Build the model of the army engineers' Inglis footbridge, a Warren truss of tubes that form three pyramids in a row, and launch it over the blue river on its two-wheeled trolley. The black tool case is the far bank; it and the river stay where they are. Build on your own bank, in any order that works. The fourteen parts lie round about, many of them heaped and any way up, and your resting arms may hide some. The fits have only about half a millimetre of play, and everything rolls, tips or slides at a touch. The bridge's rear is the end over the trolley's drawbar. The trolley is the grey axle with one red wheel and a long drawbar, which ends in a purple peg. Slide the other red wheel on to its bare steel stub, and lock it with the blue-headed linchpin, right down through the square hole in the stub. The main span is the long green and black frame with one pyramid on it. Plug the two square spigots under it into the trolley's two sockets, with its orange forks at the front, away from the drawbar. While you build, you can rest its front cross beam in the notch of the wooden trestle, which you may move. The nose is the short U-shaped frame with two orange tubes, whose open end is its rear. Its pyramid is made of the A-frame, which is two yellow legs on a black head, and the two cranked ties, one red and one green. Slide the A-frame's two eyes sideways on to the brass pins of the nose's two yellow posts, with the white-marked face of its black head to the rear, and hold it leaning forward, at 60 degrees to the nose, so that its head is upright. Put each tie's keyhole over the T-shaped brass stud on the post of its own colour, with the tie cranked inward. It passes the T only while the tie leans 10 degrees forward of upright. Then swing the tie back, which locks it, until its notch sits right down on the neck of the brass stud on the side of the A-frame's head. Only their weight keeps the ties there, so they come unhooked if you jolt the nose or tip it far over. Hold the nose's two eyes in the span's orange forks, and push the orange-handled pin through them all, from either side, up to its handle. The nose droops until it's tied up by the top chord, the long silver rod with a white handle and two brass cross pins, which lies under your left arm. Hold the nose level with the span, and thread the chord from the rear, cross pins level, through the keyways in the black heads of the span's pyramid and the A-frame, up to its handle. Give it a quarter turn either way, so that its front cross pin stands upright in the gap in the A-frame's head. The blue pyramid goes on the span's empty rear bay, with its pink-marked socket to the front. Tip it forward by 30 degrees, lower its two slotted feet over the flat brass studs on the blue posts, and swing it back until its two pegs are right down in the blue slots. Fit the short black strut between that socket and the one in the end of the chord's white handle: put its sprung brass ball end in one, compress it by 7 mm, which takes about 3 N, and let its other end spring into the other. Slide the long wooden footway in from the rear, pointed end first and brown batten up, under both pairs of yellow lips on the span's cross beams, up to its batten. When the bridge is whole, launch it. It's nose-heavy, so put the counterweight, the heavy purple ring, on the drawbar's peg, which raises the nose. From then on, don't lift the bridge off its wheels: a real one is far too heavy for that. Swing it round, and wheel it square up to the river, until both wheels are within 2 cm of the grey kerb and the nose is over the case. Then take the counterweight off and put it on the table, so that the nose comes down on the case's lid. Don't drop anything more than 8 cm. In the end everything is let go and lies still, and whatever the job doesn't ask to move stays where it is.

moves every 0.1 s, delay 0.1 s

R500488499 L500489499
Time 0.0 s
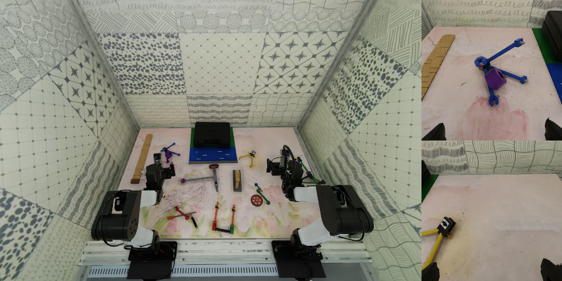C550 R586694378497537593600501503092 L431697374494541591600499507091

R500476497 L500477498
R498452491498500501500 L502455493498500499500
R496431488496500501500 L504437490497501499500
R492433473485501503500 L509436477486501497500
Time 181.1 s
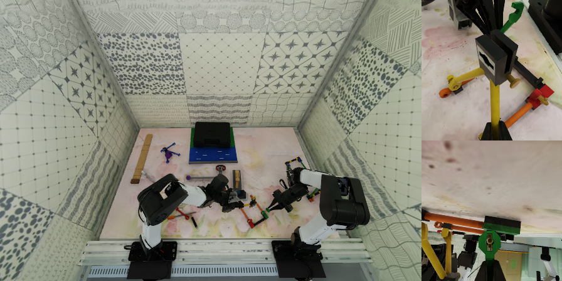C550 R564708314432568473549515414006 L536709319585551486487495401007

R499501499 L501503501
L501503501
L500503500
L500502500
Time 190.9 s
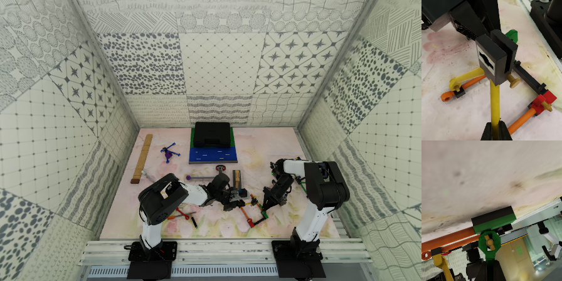C550 R559708314446565446547470417006 L538707320585550486487495401007

hold
hold
hold
hold
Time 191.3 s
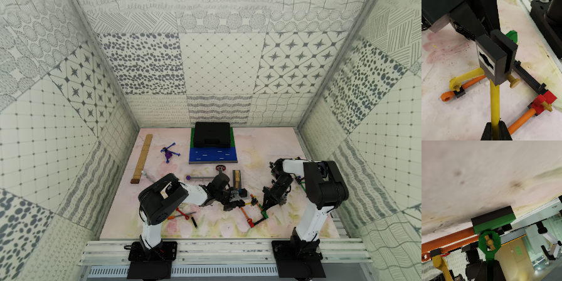C550 R559708314447565445547469418006 L538707320585550486487495401007

R499501500498500499495 L499502502
R499501501496500498495 L498504504
R499501501494500497495 L498504504
R499501502494500497495 L499504503
R500501502496500498495 L499504503
L499504503
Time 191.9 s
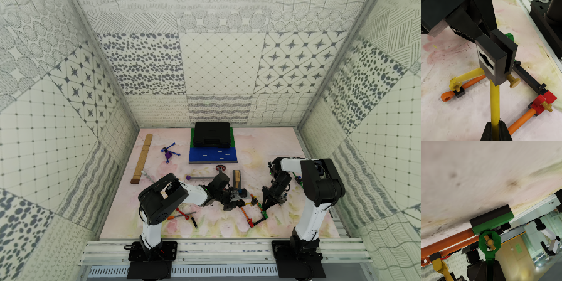C550 R558708314449563441546462420006 L538707320585550486487496401007

L499504503
L499504503
L499504502
L499504502
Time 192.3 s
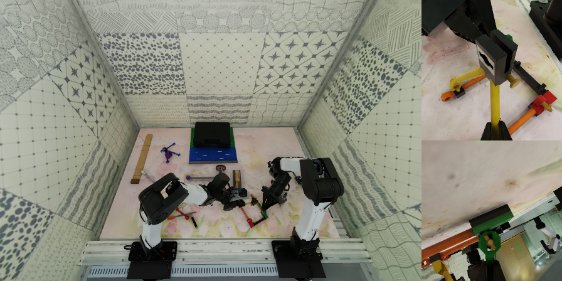C550 R559708314449562440546461420006 L538707320586550486486495401007

L498503501
L498503501
L498503501
L498503501
L499503501
L498503501
L498503501
L498503500
L499503500
L499502500
L499502500
L499502499
L499502499
L499502499
L499502499
L499502499
L499501499
L499501499
hold
R500501500499501499495 L499501500
R500500501497501498495 L499501501
R500500501496502497495
R500500502495502496495
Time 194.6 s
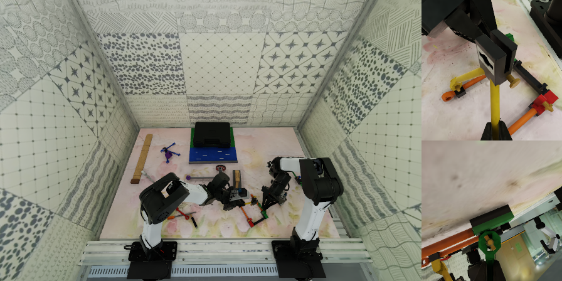C550 R558708315449562440546460421006 L538708321586550486486495401007

R500500501496502496495
R500500500497502497495
R501500499498501497495
R501500499498501498495
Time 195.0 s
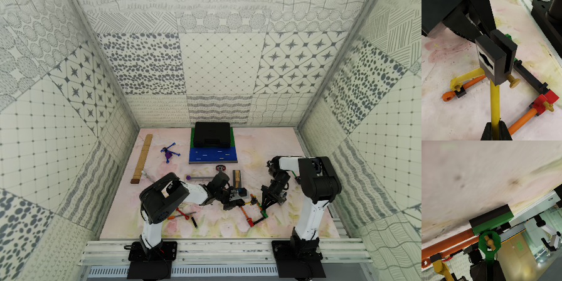C550 R558708315450561439545458421006 L537708321586550486487496401007

R501500499495501497495
R501500499493501496495
R501500500492501495495
R501500499492500495495
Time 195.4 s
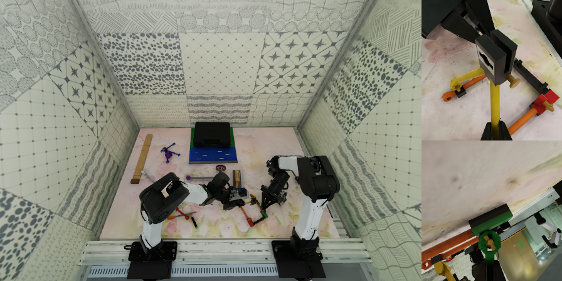C550 R558709316450559437543453422006 L537708321585550486487495401007

R501500499491500495495
R501500499491500495495
R501500499491500495495
R501500499491499495495
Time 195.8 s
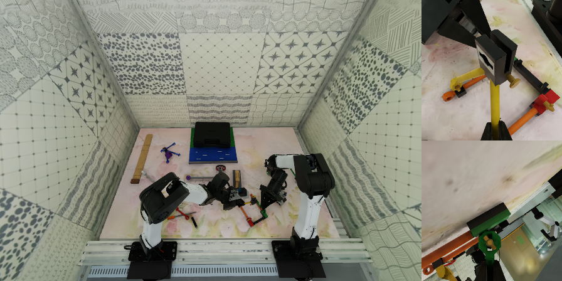C550 R558709316452556432541446427006 L537708321585550486487495401007

R502500499491500495495
R502500499490501494495
R502500498493501495495
R502500498495501496495
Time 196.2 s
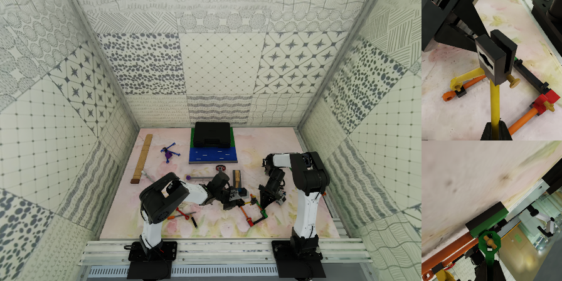C550 R558709316455552428540440431006 L537708321585550486487496401007

R502500498496501497495
R502500498497501498495
R502500498497501498495
R502500498497501498495
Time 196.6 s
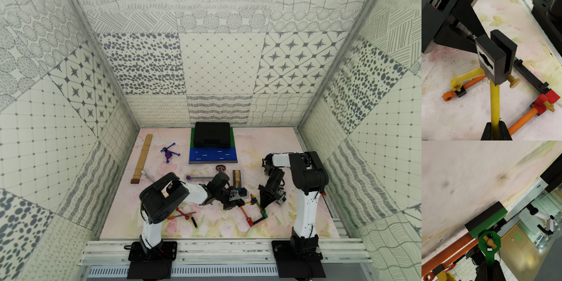C550 R558709316455552427539439432006 L537708321585550486487496401007

R502500498497501498495
R502500498498501498495
R502500498
R502500498
R502500498 L500500499
R502500498 L499500499
R502500498 L499500499500501499524
R502500498 L499500499500501499524
R501500498 L498501498500501500518
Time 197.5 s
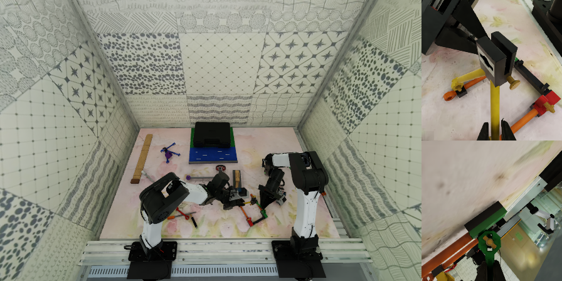C550 R557709316454551427538437432006 L538707322586549487487497401029

R502500498 L497504496
R502500499 L496504495
R502500499 L496504495
R502500499 L496504495
R502500499 L496504495
R502500499 L497504496
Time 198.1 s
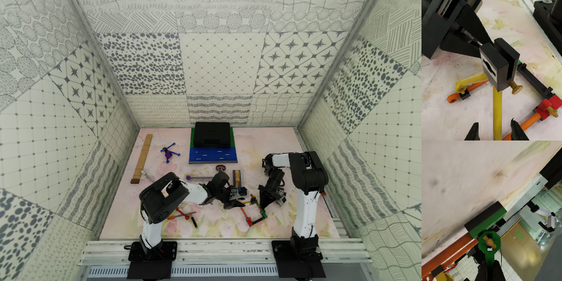C550 R557709316454551427538437432006 L538707322586549487487497401029

R502500499 L497503496
R502500499 L498502497
R502500499 L499501497
R502500499 L499501498
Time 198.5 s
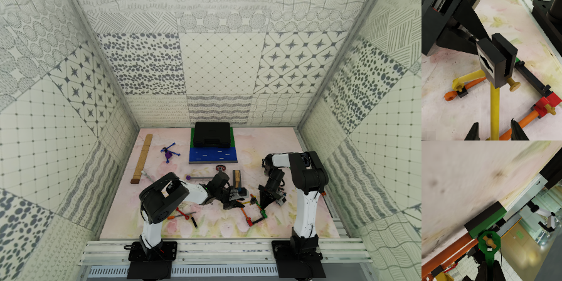C550 R557709316454551427538437432006 L537708321585550486486496401029

R502500499
hold
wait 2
L494493504501498499500
L488487507501496498500
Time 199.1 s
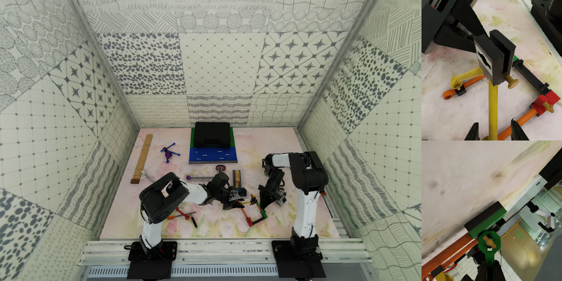C550 R557709316454551427538437432006 L537709321585550486486495401030

L475485509495490502500
L466483510490484506500
L461490503480481512500
L459499497472478517500
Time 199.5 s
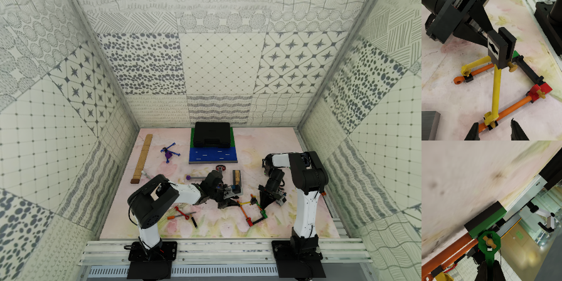C550 R557709316454551427538437432006 L527702323585551492497490401030

L458507496467475521500
L456512495464472523500
L455513496464469524500
L456512496464468525500
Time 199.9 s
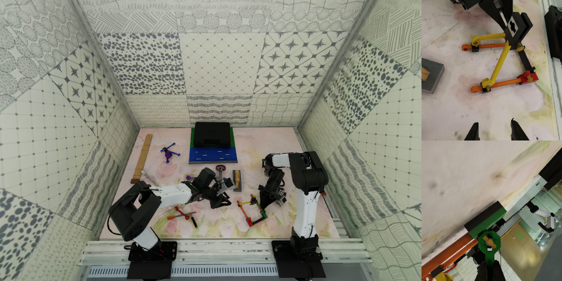C550 R557709316454551427538437432006 L516702322577563493523462410030

L457510497465467525500
L459507498466466525500
L461503501468465524500
L462501501469465524500
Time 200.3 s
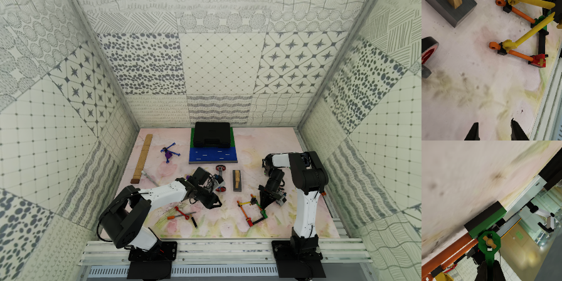C550 R557709316455551427538437432006 L504704320564576491556445439030

L461501500470464524496
L460501499471464525500
L459501497472463525500
L459500497472463526500
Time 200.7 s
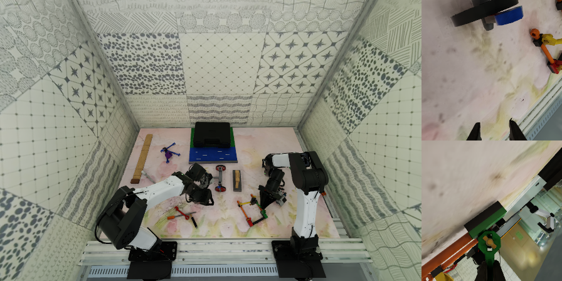C550 R557709316455551427538437432006 L494704320552585486582447477026

L458500497473463526500
L458500496473463527500
L456502495473462528500
L455504492472462528500
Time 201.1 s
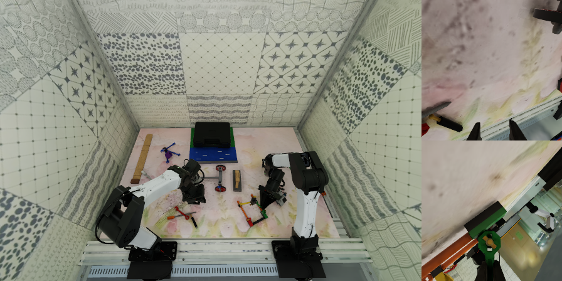C550 R557709316455551427538437433006 L484703321540590481591463519026

L453503491473462528500
L453502491474462528500
L452503490475462528500
L452503489475463527500
